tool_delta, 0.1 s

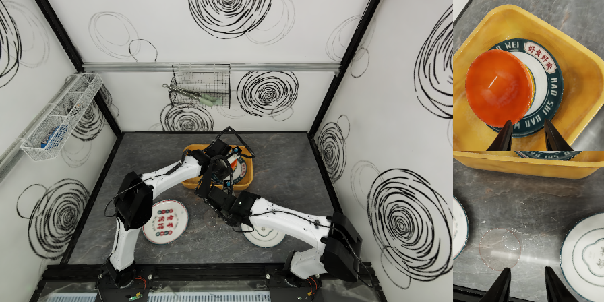R 4 752 322, -15 91 39, 99 11 13, 41. L -2 759 535, 31 83 46, 61 20 -77, 34. Camera 883, 0 76 65, 100 -1 0

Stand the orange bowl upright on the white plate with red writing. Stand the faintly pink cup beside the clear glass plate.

R495496512496501495499 L520497499503505499501
